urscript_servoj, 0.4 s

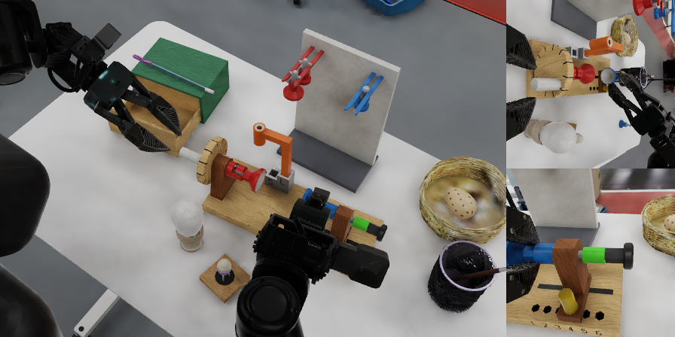R joints -16 -30 44 -113 -119 -36 -48, 525 -92 99, 71 22 -67, -66 -11 -74, 19. L joints -57 63 -79 -82 47 -7 -53, 468 184 137, 11 -84 -53, -99 -14 1, 35. Camera 18 -325 967, 47 34 -81, 59 -81 0
servoj([-0.2790, -0.5254, 0.7703, -1.9642, -2.0741, -0.6198, -0.8376]) # right
rq_move(204) # right
servoj([-1.0033, 1.1032, -1.3855, -1.4315, 0.8246, -0.1262, -0.9263]) # left
rq_move(160) # left

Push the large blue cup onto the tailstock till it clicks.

servoj([-0.2930, -0.4769, 0.8088, -1.9505, -2.0277, -0.6516, -0.8584]) # right
rq_move(239) # right
rq_move(158) # left
